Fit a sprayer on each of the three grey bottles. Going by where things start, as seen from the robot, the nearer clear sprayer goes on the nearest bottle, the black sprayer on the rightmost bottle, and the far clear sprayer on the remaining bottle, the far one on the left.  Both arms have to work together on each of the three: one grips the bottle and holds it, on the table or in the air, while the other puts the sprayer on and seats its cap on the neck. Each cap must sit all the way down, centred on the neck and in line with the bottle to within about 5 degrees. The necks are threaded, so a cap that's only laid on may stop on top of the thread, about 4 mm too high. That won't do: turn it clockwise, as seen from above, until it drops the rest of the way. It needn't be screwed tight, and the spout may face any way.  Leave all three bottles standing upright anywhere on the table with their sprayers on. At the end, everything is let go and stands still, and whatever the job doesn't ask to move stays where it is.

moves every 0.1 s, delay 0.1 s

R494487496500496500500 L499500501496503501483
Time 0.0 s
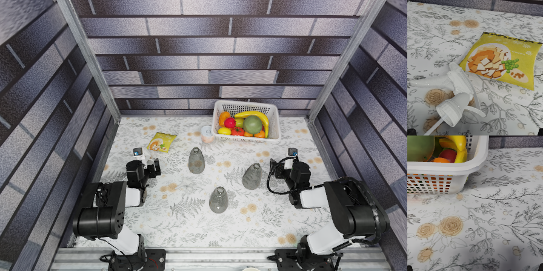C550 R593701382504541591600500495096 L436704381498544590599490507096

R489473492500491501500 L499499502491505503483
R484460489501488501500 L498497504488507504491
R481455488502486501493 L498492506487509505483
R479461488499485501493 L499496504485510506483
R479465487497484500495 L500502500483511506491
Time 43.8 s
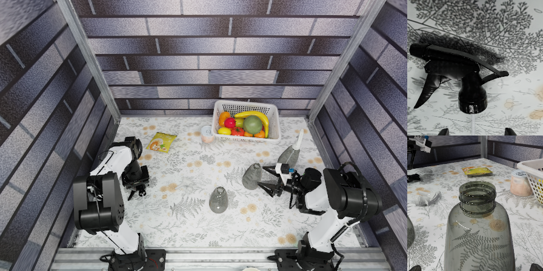C550 R560695359411511543544503590083 L434708346505599490593499537046

R485495508504496502500 L498524500498498500500
R484496508503496502500 L498524499498498500500
R489499509 L498522497497498499500
R495500508 L498520497498498499500
R499500506 L499518497
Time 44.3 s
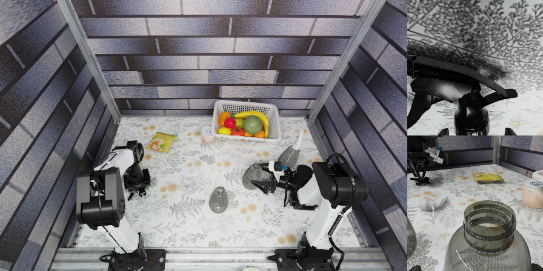C550 R554694360408508538538500592083 L434713347505599490593499538046

R500501504 L499519496
R500501504 L500518496497499500500
R500502503 L500518496497499500500
R501502503 L500517496497499500500
R501501503 L500514495497499500500
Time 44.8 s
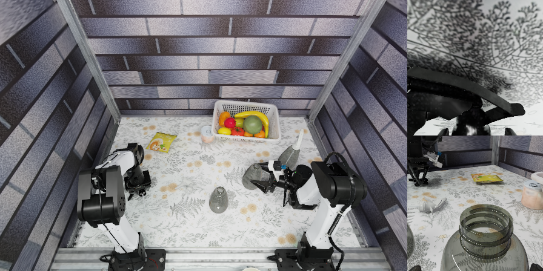C550 R554694361408508538539501592083 L434717347505599490592499538046

R501500502 L500511495497499500500
L500510495497499500500
L500509495497499499500
L500509494497499499500
L500508495497499500500
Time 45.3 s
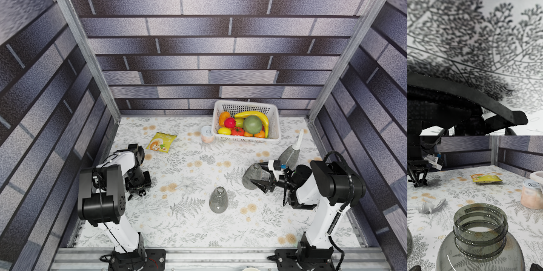C550 R554694361408507539539501592083 L434719346505599490592499538046

L500504497
hold
hold
hold
R501500501
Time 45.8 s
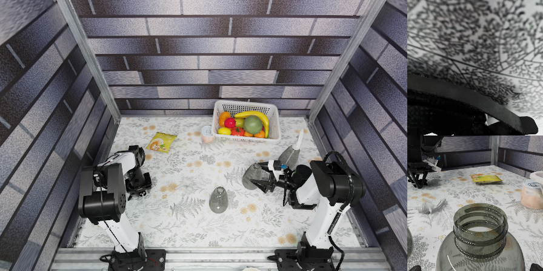C550 R554694361408507539539501592084 L434720346505599488592500539046

R501500501
R501500501500500500460 L500500500500500500460
R501501501500500500460 L500500500500500500460
R501501500499500500460 L500500500500500500470
R501501500499500500460 L500500500500500500470
R501501500500500500460 L500500500500500500470
